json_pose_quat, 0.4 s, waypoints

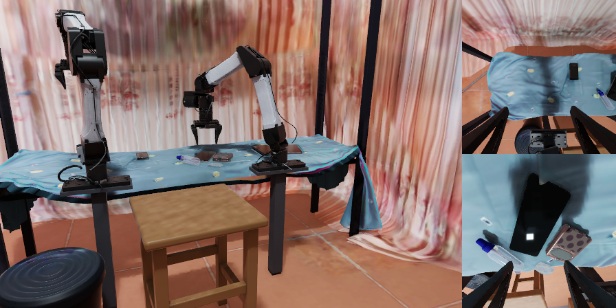R 253 -104 77, -1 -1 -100, -10 -100 1, 79. L 276 372 316, 49 2 -87, 1 -100 -2, 95. Camera -1072 228 367, 92 -31 -25, -32 -95 0
{"right": {"position": [0.253, -0.104, 0.077], "rotation": [0.005, 0.999, -0.050, -0.007], "gripper": 0.079}, "left": {"position": [0.276, 0.372, 0.316], "rotation": [0.010, -0.968, -0.005, -0.251], "gripper": 0.095}}

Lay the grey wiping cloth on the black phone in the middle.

{"right": {"position": [0.210, -0.108, 0.085], "rotation": [0.004, 0.990, 0.138, -0.004], "gripper": 0.076}}
